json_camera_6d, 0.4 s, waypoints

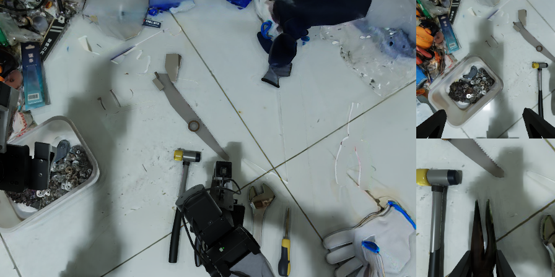R 15 138 833, -4 -22 98, 99 9 6, 28. L -290 16 602, 5 -23 97, 99 14 -2, 92. Camera 887, 0 -24 -97
{"right": {"position": [0.015, 0.138, 0.833], "rotation": [0.103, -0.972, -0.213, 0.994, 0.093, 0.057], "gripper": 0.028}, "left": {"position": [-0.290, 0.016, 0.602], "rotation": [0.128, -0.962, -0.239, 0.990, 0.137, -0.021], "gripper": 0.092}}

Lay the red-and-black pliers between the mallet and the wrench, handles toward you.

{"right": {"position": [0.029, 0.152, 0.864], "rotation": [0.104, -0.975, -0.195, 0.993, 0.112, -0.029], "gripper": 0.000}, "left": {"position": [-0.290, 0.016, 0.601], "rotation": [0.129, -0.962, -0.240, 0.990, 0.138, -0.021], "gripper": 0.092}}
